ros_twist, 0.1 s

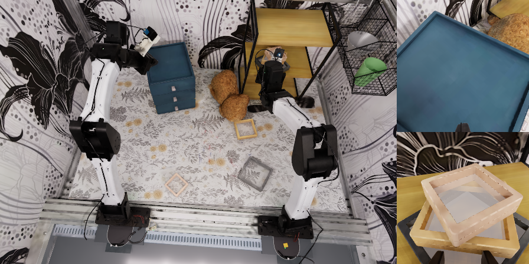R 594 -245 209, 92 -21 -33, -23 -97 -1, 30. L 526 222 281, 55 -50 -67, -67 -74 1, 0. Camera -87 18 922, 45 3 -89, 6 -100 0

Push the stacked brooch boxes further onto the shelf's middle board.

right_twist: {linear: {x: 0.004, y: 0.001, z: 0.035}, angular: {x: 0.00, y: -0.09, z: 0.00}}
right_gripper: {position: 0.030}
left_twist: {linear: {x: 0.000, y: 0.000, z: 0.000}, angular: {x: 0.00, y: 0.00, z: 0.00}}
left_gripper: {position: 0.000}
